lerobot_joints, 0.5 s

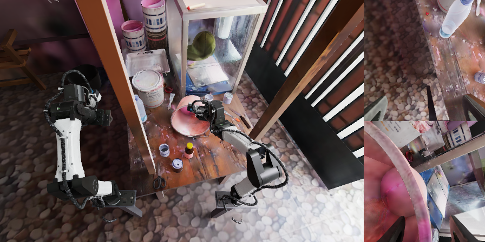R joints 23 90 57 12 0 -61, 447 -124 215, 87 36 -35, 47 -33 82, 56. L joints 12 78 99 -83 7 12, 281 348 304, 48 -3 -88, -3 -100 1, 94. Camera -172 -15 973, 56 -1 -83, 1 -100 2
{"right_j1.pos": 22.7, "right_j2.pos": 89.6, "right_j3.pos": 57.2, "right_j4.pos": 12.0, "right_j5.pos": -0.1, "right_j6.pos": -60.8, "right_grip.pos": 60, "left_j1.pos": 12.0, "left_j2.pos": 77.7, "left_j3.pos": 98.8, "left_j4.pos": -83.2, "left_j5.pos": 7.2, "left_j6.pos": 11.8, "left_grip.pos": 100}

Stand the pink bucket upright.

{"right_j1.pos": 22.5, "right_j2.pos": 91.1, "right_j3.pos": 57.8, "right_j4.pos": 13.6, "right_j5.pos": -0.3, "right_j6.pos": -60.9, "right_grip.pos": 45, "left_j1.pos": 12.0, "left_j2.pos": 77.7, "left_j3.pos": 98.8, "left_j4.pos": -83.2, "left_j5.pos": 7.2, "left_j6.pos": 11.8, "left_grip.pos": 100}
